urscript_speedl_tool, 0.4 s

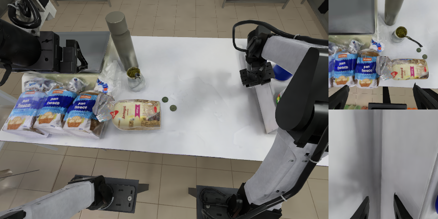R 361 514 366, 47 87 10, 88 -48 -2, 33. L -240 253 244, 3 88 47, 100 -1 -6, 92. Camera 566, -3 90 44, 100 3 0

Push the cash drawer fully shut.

speedl(in_tool([0.002, -0.009, -0.003, 0.02, -0.01, 0.00]), a=5) # right
rq_move(164) # right
speedl(in_tool([0.000, 0.000, 0.000, 0.00, 0.00, 0.00]), a=5) # left
rq_move(0) # left
